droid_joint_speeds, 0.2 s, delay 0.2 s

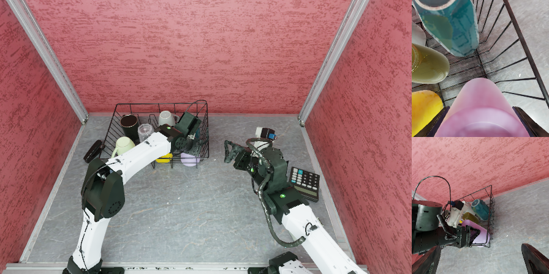R joints 21 57 45 -2 -1 33, 341 -173 280, 90 35 -26, 18 -83 -53, 98. L joints -37 125 112 -46 -11 -16, 457 -1 122, 51 -15 -85, -31 -95 -2, 71. Camera -107 -58 879, 63 -1 -78, 0 -100 1

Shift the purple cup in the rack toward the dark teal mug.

[0.00, 0.00, 0.00, 0.00, 0.00, 0.00, 0.00, 0.00, 0.12, 0.19, -0.06, 0.01, 0.00, 0.70]
